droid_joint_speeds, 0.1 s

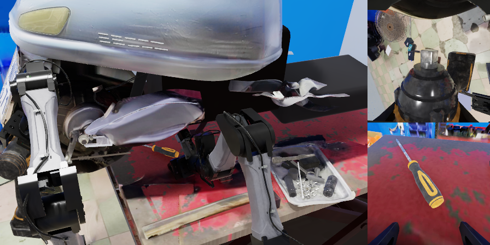R joints 19 121 53 38 -12 -7, 470 -29 13, 73 47 -50, 53 -85 -2, 81. L joints 16 68 89 -87 -24 33, 192 361 293, 23 50 -84, -13 -83 -54, 66. Camera -580 11 884, 83 -4 -56, -5 -100 0

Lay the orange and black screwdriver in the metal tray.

[-0.01, 0.03, 0.02, 0.02, -0.02, 0.00, 0.11, 0.00, 0.00, 0.00, 0.00, 0.00, 0.00, 0.73]
